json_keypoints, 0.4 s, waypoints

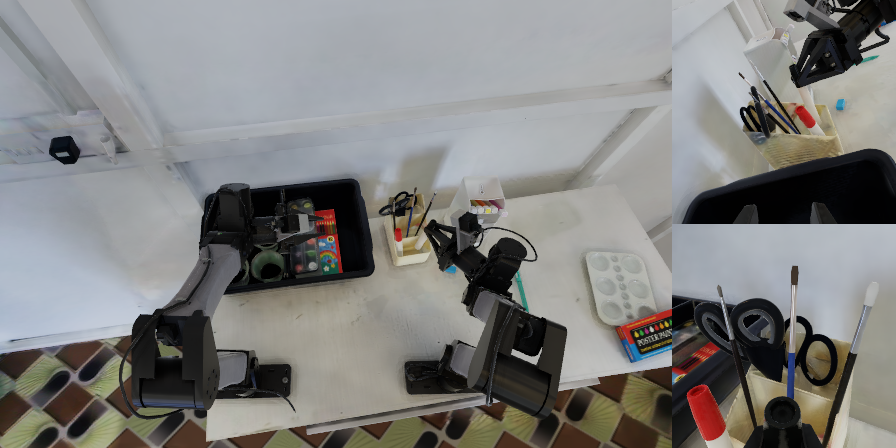R 310 -208 146, 79 60 -14, 59 -80 -10, 18. L 287 57 214, 17 -96 -21, -92 -8 -39, 30. Camera -89 15 900, 49 0 -87, -2 -100 -2
{"right": {"points": [215.3, -279.5, 162.7, 299.2, -192.9, 148.2, 321.3, -223.1, 144.2]}, "left": {"points": [266.5, 172.1, 239.3, 264.5, 54.6, 204.5, 309.9, 58.6, 223.8]}}

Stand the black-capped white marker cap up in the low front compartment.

{"right": {"points": [210.6, -278.3, 138.5, 298.7, -197.8, 122.2, 310.5, -213.8, 119.8]}, "left": {"points": [266.4, 171.9, 239.5, 264.3, 54.4, 204.8, 309.6, 58.4, 224.0]}}
